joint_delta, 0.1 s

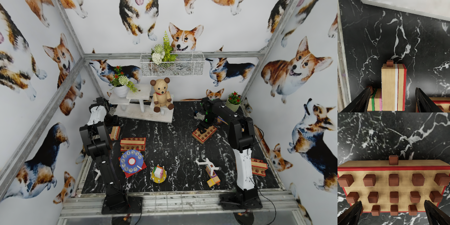R joints 13 130 111 -71 0 -27, 428 -199 58, -1 0 -100, 65 -76 0, 91. L joints 18 127 107 -57 5 17, 468 437 78, 25 -1 -97, 0 -100 1, 64. Camera -130 71 884, 65 -2 -76, -3 -100 0

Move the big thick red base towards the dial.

R499501482527500498500 L500500500500500500501
